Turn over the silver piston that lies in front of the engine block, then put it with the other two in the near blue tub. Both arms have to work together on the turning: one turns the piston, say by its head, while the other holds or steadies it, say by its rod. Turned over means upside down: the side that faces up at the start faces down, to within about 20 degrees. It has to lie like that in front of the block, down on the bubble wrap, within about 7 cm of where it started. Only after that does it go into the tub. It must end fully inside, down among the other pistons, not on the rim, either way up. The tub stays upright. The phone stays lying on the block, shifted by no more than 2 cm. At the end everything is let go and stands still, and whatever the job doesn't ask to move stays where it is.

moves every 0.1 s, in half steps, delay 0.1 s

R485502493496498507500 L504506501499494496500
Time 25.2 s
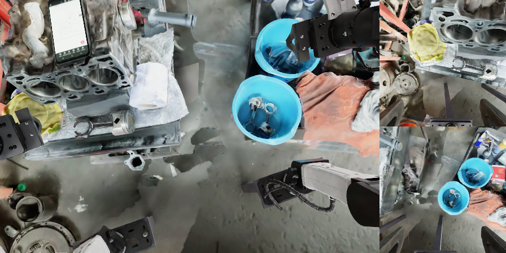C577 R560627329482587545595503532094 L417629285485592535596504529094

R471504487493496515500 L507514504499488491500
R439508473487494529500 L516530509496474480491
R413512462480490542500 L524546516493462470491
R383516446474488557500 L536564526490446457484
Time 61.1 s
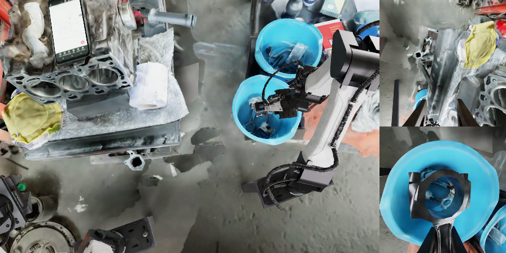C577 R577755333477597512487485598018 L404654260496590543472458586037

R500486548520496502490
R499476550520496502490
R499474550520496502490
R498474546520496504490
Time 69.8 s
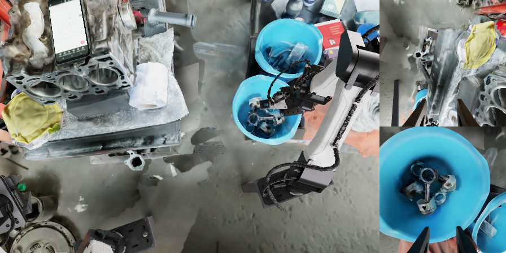C577 R582753338478595520486477596033 L404654260496590543472458586037

done
